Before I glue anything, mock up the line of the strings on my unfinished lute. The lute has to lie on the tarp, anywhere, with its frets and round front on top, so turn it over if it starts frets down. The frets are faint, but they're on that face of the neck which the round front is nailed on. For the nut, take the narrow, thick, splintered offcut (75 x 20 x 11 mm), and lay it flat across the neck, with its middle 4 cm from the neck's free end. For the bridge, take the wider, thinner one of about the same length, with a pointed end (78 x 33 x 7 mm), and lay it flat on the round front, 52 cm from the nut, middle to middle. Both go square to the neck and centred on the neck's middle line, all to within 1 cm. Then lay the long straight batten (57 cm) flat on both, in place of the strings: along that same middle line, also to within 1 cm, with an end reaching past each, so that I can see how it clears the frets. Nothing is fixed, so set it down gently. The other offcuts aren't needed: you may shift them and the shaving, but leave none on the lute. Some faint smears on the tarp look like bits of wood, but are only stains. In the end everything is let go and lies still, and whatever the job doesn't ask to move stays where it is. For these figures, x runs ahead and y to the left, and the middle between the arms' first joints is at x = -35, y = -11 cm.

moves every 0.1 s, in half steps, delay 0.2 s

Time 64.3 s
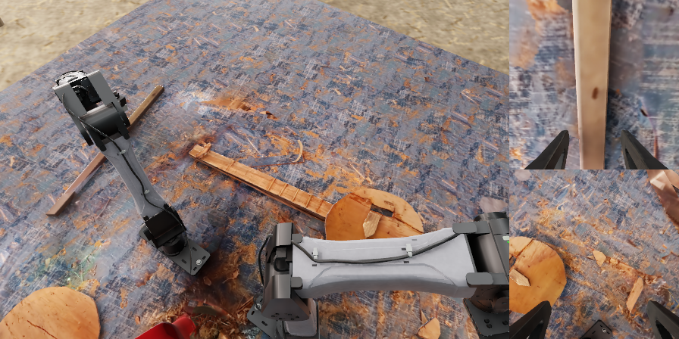C555 R593643285544590509515502401092 L389710424507599515592499462052

L496514498
L496508501
L497504503
hold
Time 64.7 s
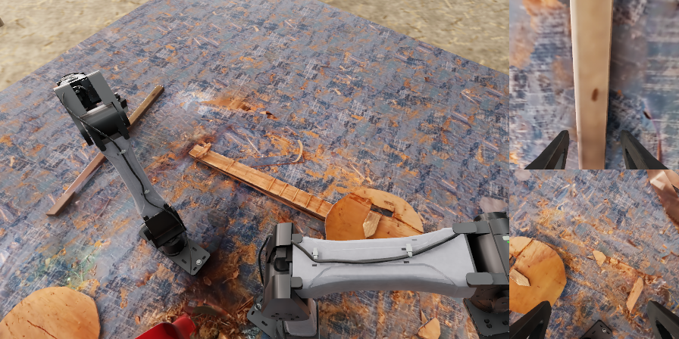C555 R593643285544590509515502401092 L389711424506599515592500462052

hold
hold
hold
L502500499499500498460
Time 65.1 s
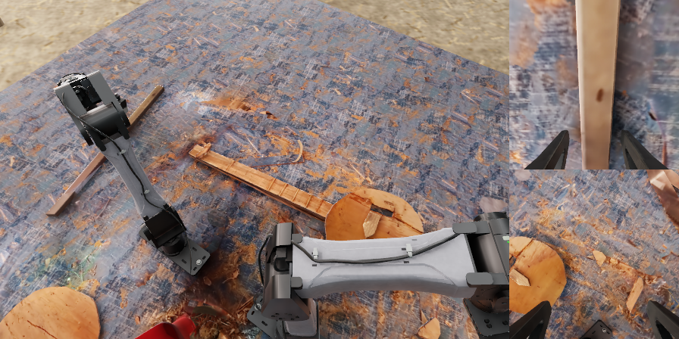C555 R593643285544590509515502401092 L388712424505599515592501462052

L502500499499500498460
L502500499499500498467
L502500499499500498475
L502500499499500498475
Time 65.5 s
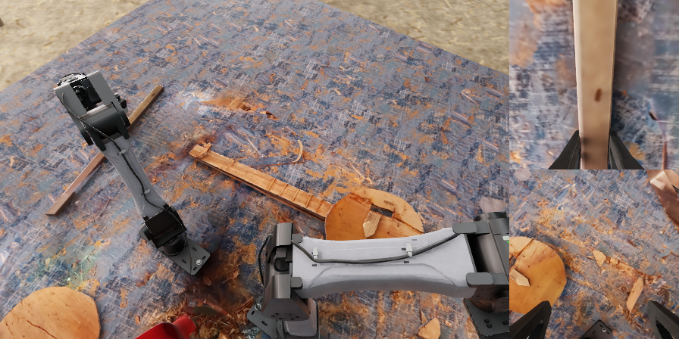C555 R593643285544590509515502401092 L388712424505599515592501462026

L502500499499500498475
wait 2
L507466497499502498490
L513432494499504498490
L537412485499514498490
L556398480501520502490
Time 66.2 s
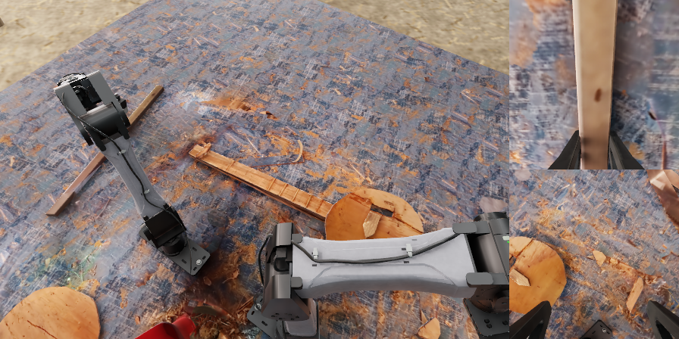C555 R593643285544590509515502401092 L389710423507599513592499461027

L579406474504530502490
L593414471508534504490
L598438462506536501490
L598454459503534500490
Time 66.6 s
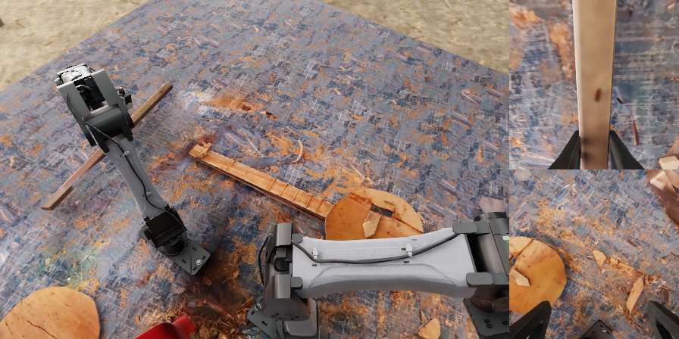C555 R593643285544590509515502401092 L399701420508599512586499449027

L596460463504534499490
L597460465507536499490
L571460473508526501490
L569462474507526499490
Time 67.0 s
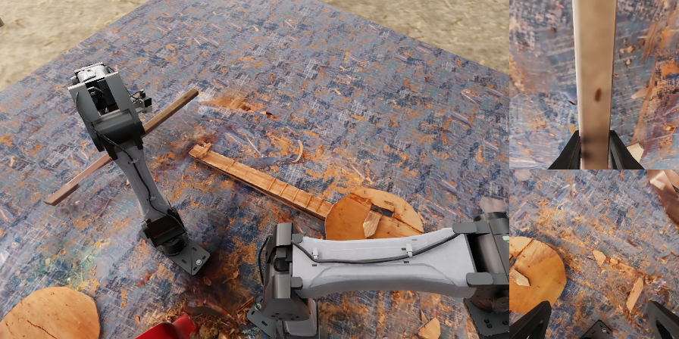C555 R593643285544590509515502401092 L413699415510599508576498435027

L575464475507528499490
L592466467506532498490
L576466469506526498490
L573466469507524497490
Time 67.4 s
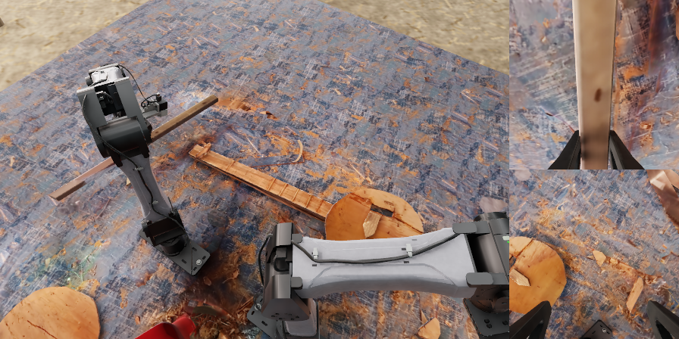C555 R593643285544590509515502401092 L422698412511599507567498426027

L576470467507526497490
L592470461506532498490
L576470469507526497490
L573470469506524495490
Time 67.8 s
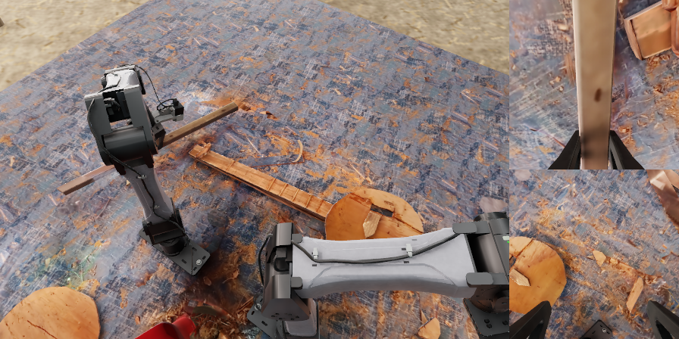C555 R593643285544590509515502401092 L434696408512599506556498417027

L576474464505524496490
L590474458503530495490
L575474462503524495490
L569474462503520495490
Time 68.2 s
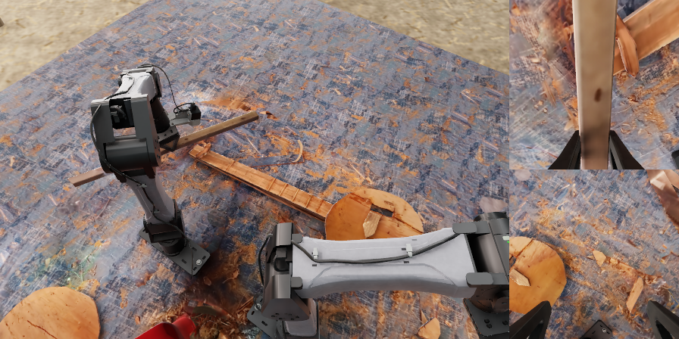C555 R593643285544590509515502401092 L447694405513599505540499408026

L572476459503520495490
L589476454503526495490
L568476460502520496490
L564478461501516494490
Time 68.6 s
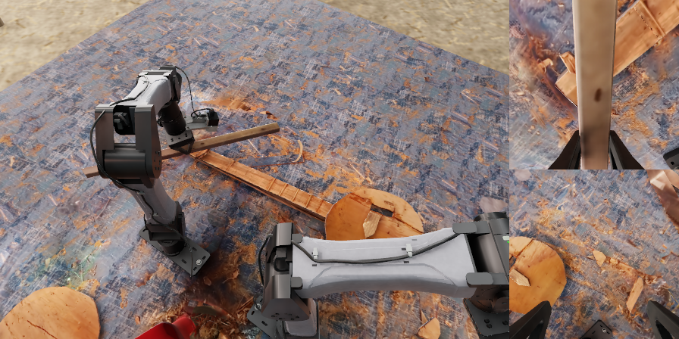C555 R593643285544590509515502401092 L459693401513599503525500403026

L568478460501518494490
L583476456502522496490
L565476460503518495490
L561476461503516495490
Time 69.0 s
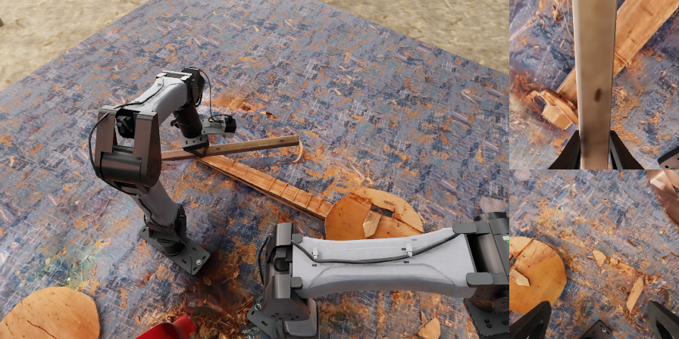C555 R593643285544590509515502401092 L468692397514599501512499401026

L564476461503516495490
L580474458502522496490
L562474465502516496490
L560472472503514495490
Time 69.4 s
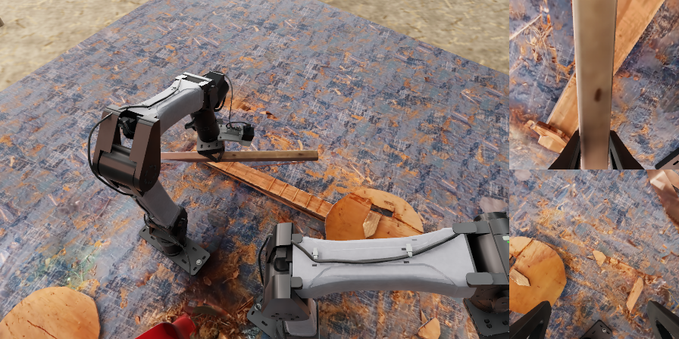C555 R593643285544590509515502401092 L480691392514599499498499400026

L566470477503516495490
L583470472503522495490
L565474478503518495490
L562474478502516496490
